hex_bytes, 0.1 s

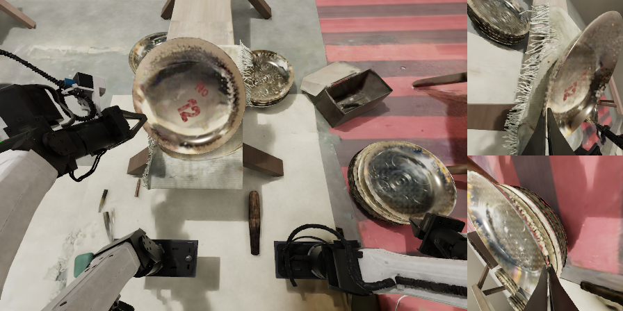R 499 600 33, 11 86 50, -23 51 -83, 2. L -221 404 250, 45 57 68, 79 -61 -1, 3. Camera 708, -1 93 36, 100 1 0

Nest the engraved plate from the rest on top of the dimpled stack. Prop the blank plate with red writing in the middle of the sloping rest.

80B7E57F28148137ECFFF8008008007FF7FD80CFFF
